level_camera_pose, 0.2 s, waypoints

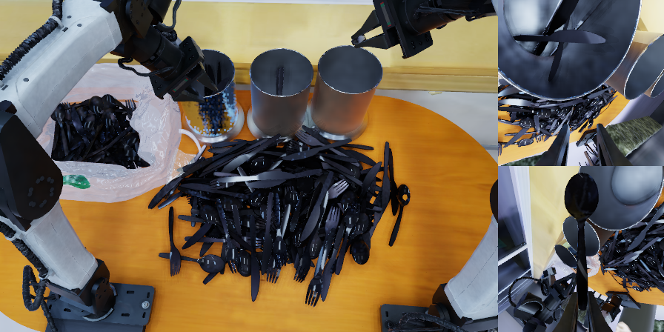R 166 417 448, -56 76 33, 39 59 -70, 11. L -98 524 437, 51 86 8, 78 -50 38, 29. Camera 729, -3 88 47, 100 3 0
R541604362444576533539559430011 L475631359551586508578450538029

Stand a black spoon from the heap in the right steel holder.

R541619369442580516519533407006 L478631352553583517584450478028
